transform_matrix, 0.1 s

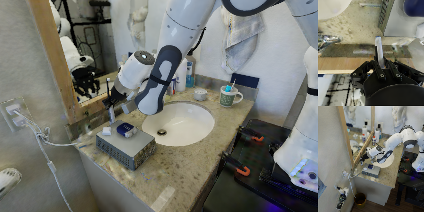R 726 197 112, 66 5 -75, -6 100 2, 30. Camera 116 584 516, 54 -67 -51, -78 -63 -1
matrix: -0.746 -0.059 0.663 0.726 -0.033 0.998 0.052 0.197 -0.665 0.016 -0.747 0.112; gripper: 0.030

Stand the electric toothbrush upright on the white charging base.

matrix: -0.747 -0.059 0.663 0.721 -0.032 0.998 0.053 0.196 -0.664 0.019 -0.747 0.131; gripper: 0.000
